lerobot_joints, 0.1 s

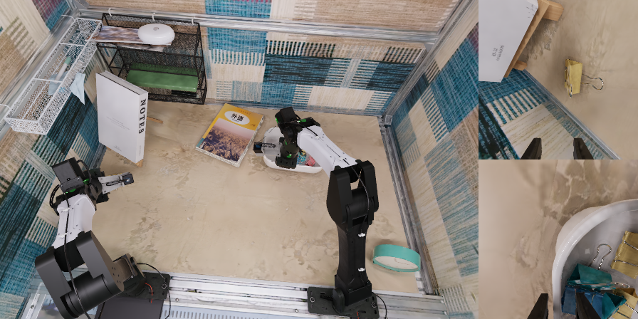R joints 23 125 105 -59 -1 -63, 432 -123 70, 15 9 -98, 99 -9 14, 21. L joints 36 69 37 -17 12 101, 283 466 116, 62 22 -75, -71 -25 -66, 25. Camera -99 0 928, 52 3 -85, 8 -100 1
{"right_j1.pos": 22.7, "right_j2.pos": 125.2, "right_j3.pos": 104.8, "right_j4.pos": -58.6, "right_j5.pos": -0.6, "right_j6.pos": -62.7, "right_grip.pos": 24, "left_j1.pos": 35.9, "left_j2.pos": 69.5, "left_j3.pos": 37.4, "left_j4.pos": -17.0, "left_j5.pos": 11.8, "left_j6.pos": 101.1, "left_grip.pos": 29}

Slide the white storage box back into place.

{"right_j1.pos": 23.0, "right_j2.pos": 125.2, "right_j3.pos": 103.5, "right_j4.pos": -57.9, "right_j5.pos": -0.4, "right_j6.pos": -62.9, "right_grip.pos": 21, "left_j1.pos": 35.9, "left_j2.pos": 69.5, "left_j3.pos": 37.4, "left_j4.pos": -17.0, "left_j5.pos": 11.8, "left_j6.pos": 101.1, "left_grip.pos": 30}
